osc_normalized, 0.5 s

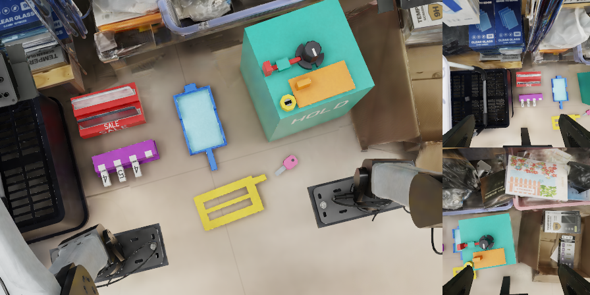R 279 -303 494, 48 -3 -88, -2 -100 3, 92. L 275 291 495, 49 0 -87, -1 -100 -1, 92. Camera -8 36 1157, 16 -4 -99, -23 -97 0

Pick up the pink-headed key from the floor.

[0.000, 0.000, 0.000, 0.000, 0.000, 0.000, 0.08, -0.127, -0.196, -0.212, 0.013, 0.015, -0.171, -0.66]
